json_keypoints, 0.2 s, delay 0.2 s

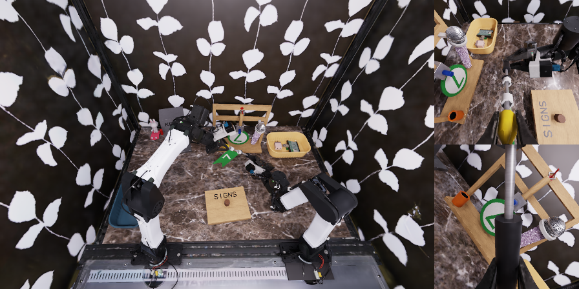R 383 -131 150, 94 34 -1, 23 -61 76, 22. L 358 22 279, 14 -75 -64, -99 -13 -7, 19. Camera -131 74 873, 64 -2 -77, -1 -100 1
{"right": {"points": [269.9, -171.2, 151.3, 378.1, -117.9, 134.5, 387.5, -143.2, 166.2]}, "left": {"points": [340.6, 112.1, 356.1, 338.5, 19.1, 277.8, 377.3, 24.1, 280.6]}}

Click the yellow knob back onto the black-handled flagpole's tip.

{"right": {"points": [268.3, -168.7, 151.9, 379.0, -121.9, 138.4, 385.3, -139.6, 160.5]}, "left": {"points": [338.5, 110.6, 355.8, 340.9, 18.3, 277.4, 373.6, 22.9, 280.0]}}
